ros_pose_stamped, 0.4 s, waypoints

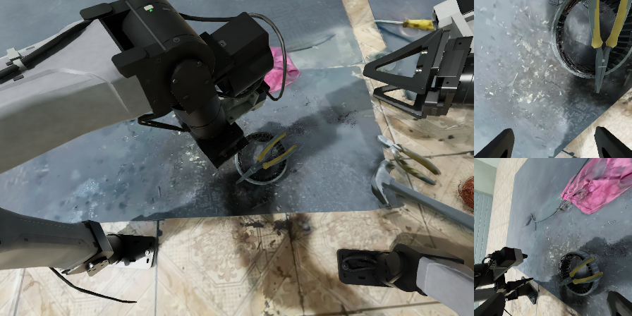R 288 -196 258, 39 77 -50, 18 -60 -78, 92. L 223 62 159, 13 -4 -99, -74 -67 -7, 73. Camera 52 1 539, 33 5 -94, 6 -100 -3
right_pose: {position: {x: 0.2879, y: -0.1962, z: 0.2577}, orientation: {x: -0.867, y: 0.011, z: -0.219, w: 0.448}}
right_gripper: {position: 0.0917}
left_pose: {position: {x: 0.2231, y: 0.0623, z: 0.1590}, orientation: {x: -0.910, y: 0.408, z: -0.068, w: 0.007}}
left_gripper: {position: 0.0728}

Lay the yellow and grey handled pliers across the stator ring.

right_pose: {position: {x: 0.2877, y: -0.1956, z: 0.2578}, orientation: {x: -0.865, y: 0.010, z: -0.221, w: 0.451}}
right_gripper: {position: 0.0920}
left_pose: {position: {x: 0.2090, y: 0.0701, z: 0.1631}, orientation: {x: -0.902, y: 0.428, z: -0.044, w: -0.018}}
left_gripper: {position: 0.0739}
